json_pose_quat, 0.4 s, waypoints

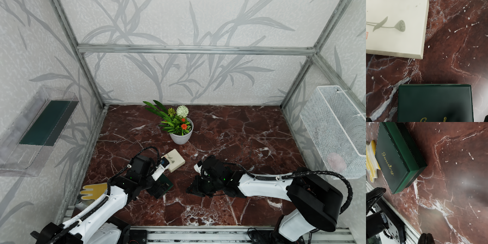R 176 42 67, 2 75 -66, -3 -66 -75, 0. L 225 170 74, 44 -40 -80, -71 -70 -4, 95. Camera -114 75 885, 63 -1 -77, 0 -100 1
{"right": {"position": [0.176, 0.042, 0.067], "rotation": [0.411, -0.912, 0.019, -0.001], "gripper": 0.000}, "left": {"position": [0.225, 0.170, 0.074], "rotation": [0.104, 0.872, -0.373, 0.299], "gripper": 0.095}}

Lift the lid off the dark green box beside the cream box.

{"right": {"position": [0.176, 0.045, 0.070], "rotation": [0.415, -0.910, 0.016, 0.001]}, "left": {"position": [0.223, 0.170, 0.068], "rotation": [0.107, 0.875, -0.374, 0.289]}}
